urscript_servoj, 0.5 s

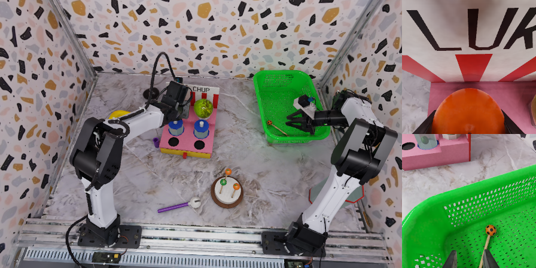R joints -22 125 99 -70 -56 -97, 424 -325 119, 26 79 -55, 95 -31 1, 26. L joints -27 113 80 -15 -16 -14, 480 113 105, 69 -5 -72, -9 -100 -2, 54. Camera -102 14 843, 53 0 -85, 4 -100 2
servoj([-0.3809, 2.1750, 1.7281, -1.2268, -0.9740, -1.6857]) # right
rq_move(186) # right
servoj([-0.4798, 1.9727, 1.3896, -0.2701, -0.2781, -0.2485]) # left
rq_move(108) # left

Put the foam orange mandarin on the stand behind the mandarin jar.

rq_move(184) # right
servoj([-0.4784, 1.9781, 1.3956, -0.2643, -0.2745, -0.2435]) # left
rq_move(115) # left
